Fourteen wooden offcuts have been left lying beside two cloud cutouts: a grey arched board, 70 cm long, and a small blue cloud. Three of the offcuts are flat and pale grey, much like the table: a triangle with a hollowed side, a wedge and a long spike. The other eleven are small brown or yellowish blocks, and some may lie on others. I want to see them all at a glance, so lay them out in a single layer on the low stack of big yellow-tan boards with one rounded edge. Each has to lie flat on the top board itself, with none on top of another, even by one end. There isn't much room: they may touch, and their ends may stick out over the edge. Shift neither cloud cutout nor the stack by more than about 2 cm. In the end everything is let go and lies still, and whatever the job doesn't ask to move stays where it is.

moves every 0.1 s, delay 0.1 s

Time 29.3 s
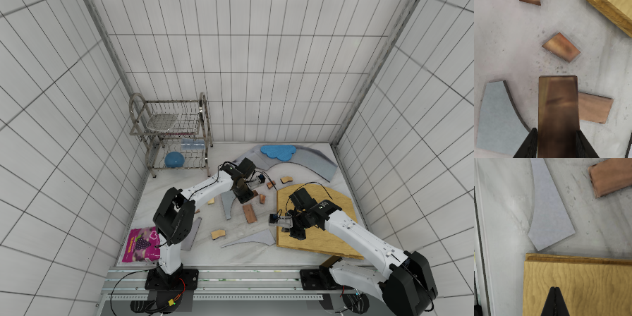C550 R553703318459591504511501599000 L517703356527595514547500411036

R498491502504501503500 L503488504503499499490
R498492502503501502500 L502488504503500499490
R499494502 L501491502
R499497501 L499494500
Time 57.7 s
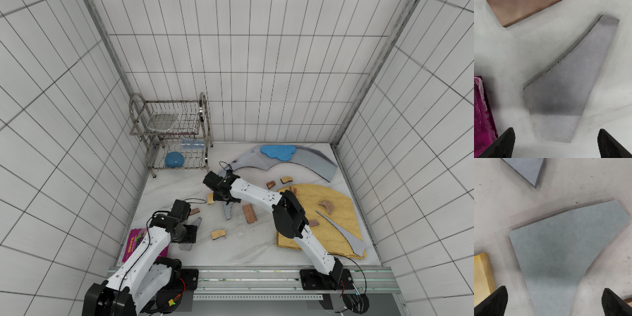C550 R494713363502591541600502491081 L448716316500599514600500501079

R498504499 L498502496
R499504499 L498501496
R500502499 L498501497
L498501497
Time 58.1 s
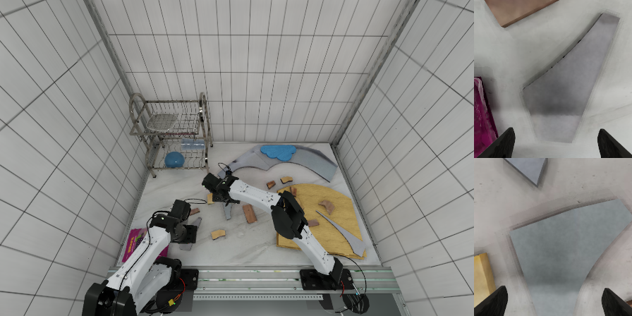C550 R494714363503590543600501491081 L448716315500599514600500500079

L498501497
L499501497
L499500498
hold
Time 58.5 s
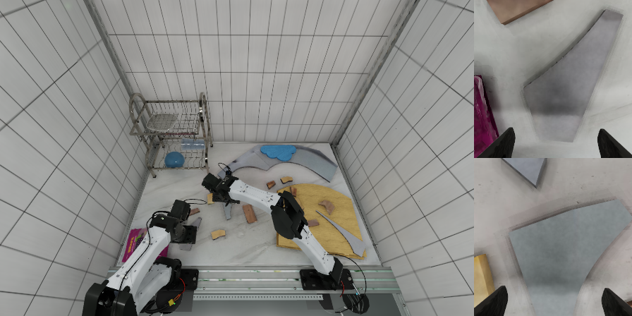C550 R494714363503590543600501490081 L448717315499599513600501500079

hold
hold
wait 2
R499506500 L500506503500501501510
R499512499 L501512505500501501510
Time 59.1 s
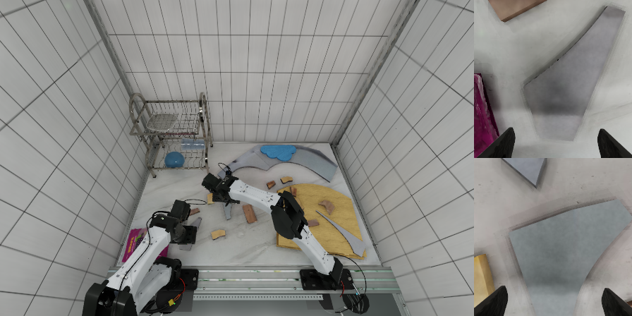C550 R494714363503590543600501490081 L447717314499599513600501500082

R499517499 L501516505501501500505
R499519499 L502516507
R498515500 L502512508503501499500
R497512501 L503509510504501499500
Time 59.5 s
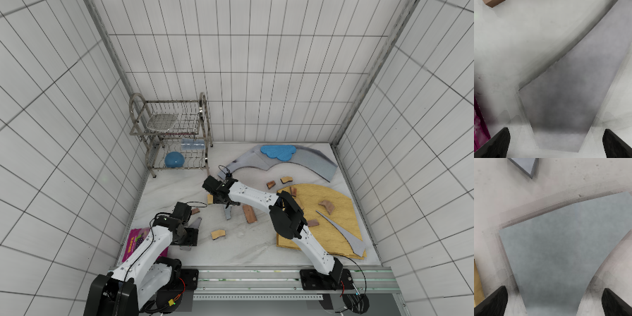C550 R494719363504590543600500491081 L447722313498600509600502500089

R498508501 L503506509504501499500
R498507501 L503505507504501499500
R499505500 L502503506503501499500
R499503500 L502503505
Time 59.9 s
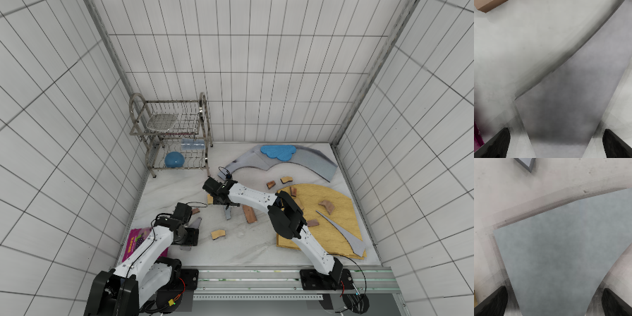C550 R494721363503590543600501491081 L447724314498599511600502500089

R499503500 L502503505
R500502500 L502503505
R500503500 L502503505
R500502500 L502503505
R500502499 L502503505
L502503505
L502503505
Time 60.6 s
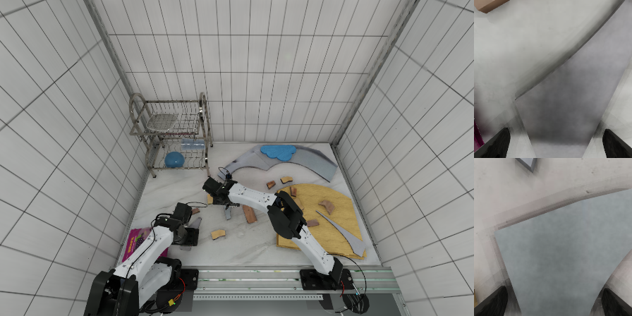C550 R493721363503590543600502490081 L447724314498599511600502500089

R501501499499500500460 L502503505502501500460
R501501499499500500460 L502503505502501500460
R501501499499500500460 L502503503502500500460
R501501499499500500460 L501502503501500499460
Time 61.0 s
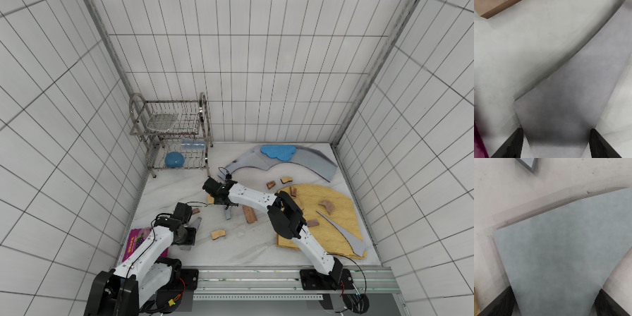C550 R493721363503590544600502490069 L447724315498599512600502500063

R501501499499500500460 L501502503501500499460
L501503502501500500460
R500480500500500502490 L502487504504501499490
R499459501502500503490 L503472506506501498490
R507441500502501503490 L508451504505502499490
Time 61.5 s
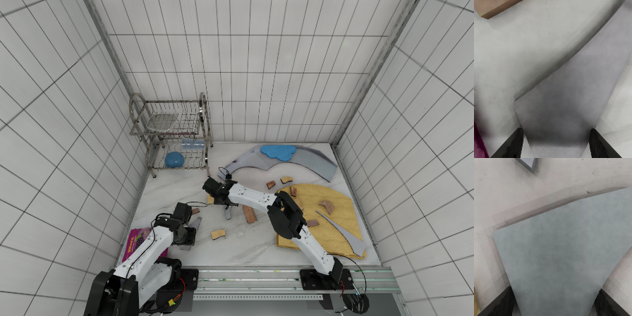C550 R494721363503590543600501490069 L447722315499599513600501499063

R514425502503501504490 L514434504504505499490
R531420504504502506490 L531441499501511499490
R545419505505503507490 L541456491497515500490
R563434508505504506490 L557478486495520501490
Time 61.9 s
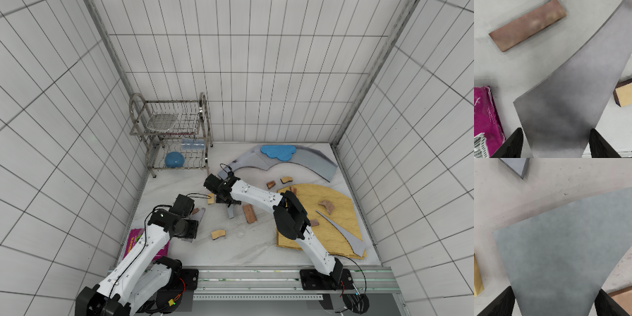C550 R501708360505591541599500489069 L457703318504598521599499484063

R571452510505505504490 L567488490496522502490
R572471509505504503490 L575493496498524502490
R568480510505503504490 L580492502501524500490
R565482511506501505490 L585490507503525497490
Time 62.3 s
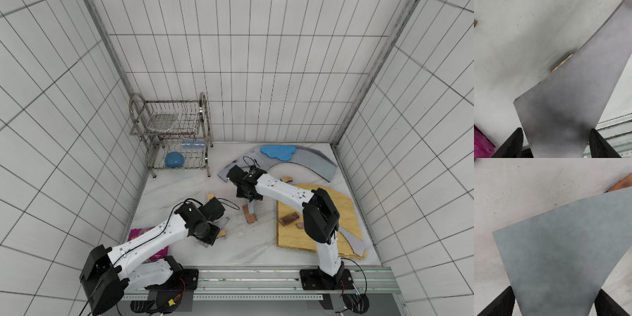C550 R525702360510591539598497482069 L476703313502599510590502457063

R563479514507501506490 L589490507504526495490
R563478515508501506490 L590492506503528496490
R563478515508501506490 L590493504502531496490
R564480514508500505490 L590494502501532497490
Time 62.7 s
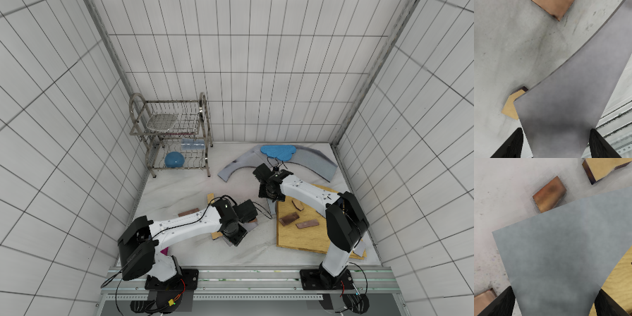C550 R553704360513592537597496475069 L507703314505599509571503430063

R564481514508499504490 L589495499501534497490
R564482514508499504490 L587496496500535498490
R563483514508498503490 L583498494499535500490
R559487514509498503490 L576502493499534501490
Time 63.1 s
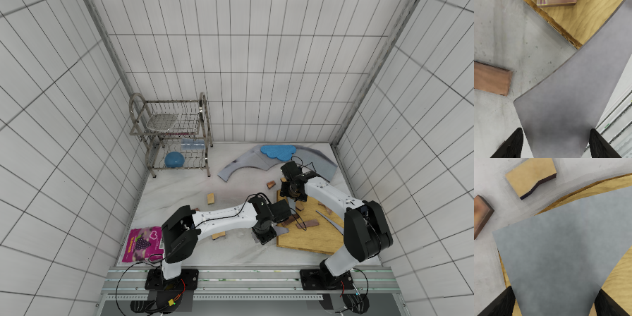C550 R577705361514593534595497468068 L537703316510599509544503410063

R555490514509497502490 L569506492498533502490
R539497514509496502490 L550515490498527503490
R527502516510495502490 L535522490498522503490
R511503517511494501490 L513524490497514504490
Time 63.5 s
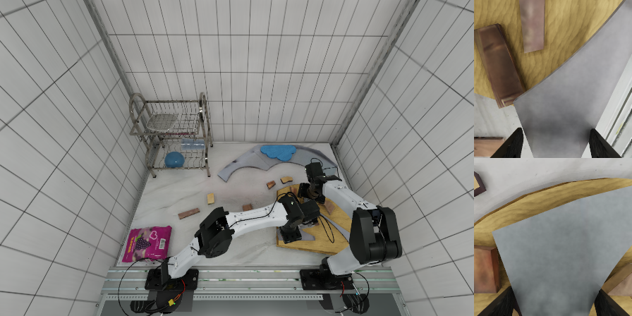C550 R594710360515593533594498465068 L558708316512599507518504402063

R502502518511495501490 L505521492497509502490
R499499519510496501490 L503515494498505500490
R499498519509497501490 L504513494498503499490
R499497516508498501490 L506509495498502498490
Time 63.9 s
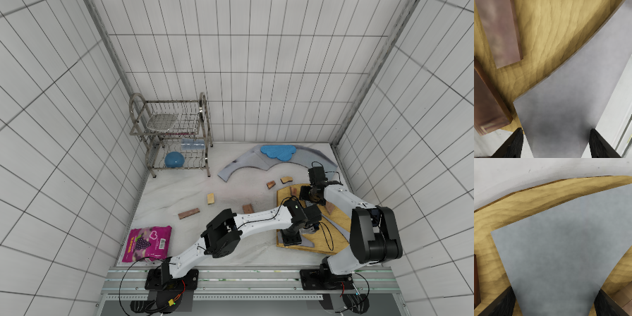C550 R595714361513592537595499469068 L558714314508600505512504401063

R500497513507498501490 L507506496499502497490
R500497511506498501490 L507504496499501497490
R500497510505498501490 L506503495
R500497510505499501490 L506500496
